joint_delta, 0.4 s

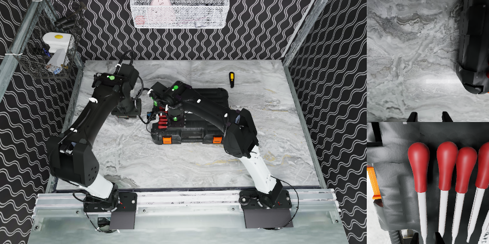R joints 51 133 125 -80 5 -37, 300 47 109, 9 -1 -100, 100 -3 9, 14. L joints -16 91 83 -74 -3 -16, 299 224 186, 16 1 -99, 0 -100 -1, 21. Camera -148 40 944, 48 -2 -88, -2 -100 2

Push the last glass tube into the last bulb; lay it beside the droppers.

R439357379473485562526 L500500500500500500499
